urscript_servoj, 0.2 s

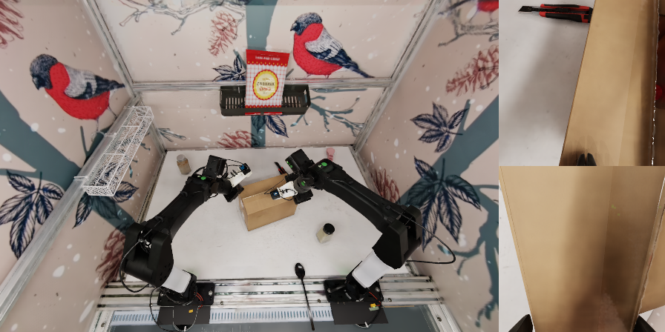R joints 34 95 87 -61 6 -77, 327 -108 179, 34 12 -93, 88 31 36, 67. L joints -20 87 68 -35 25 32, 343 103 176, 36 -58 -73, -86 -51 -2, 0. Camera -118 70 874, 64 0 -77, -2 -100 -1
servoj([0.5908, 1.6619, 1.5208, -1.0640, 0.1008, -1.3430]) # right
rq_move(69) # right
servoj([-0.3568, 1.5133, 1.1877, -0.6083, 0.4285, 0.5522]) # left
rq_move(255) # left

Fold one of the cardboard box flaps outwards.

servoj([0.6244, 1.4513, 1.2604, -0.6817, 0.1897, -1.3607]) # right
rq_move(85) # right
servoj([-0.3553, 1.5218, 1.1877, -0.6387, 0.4337, 0.5567]) # left
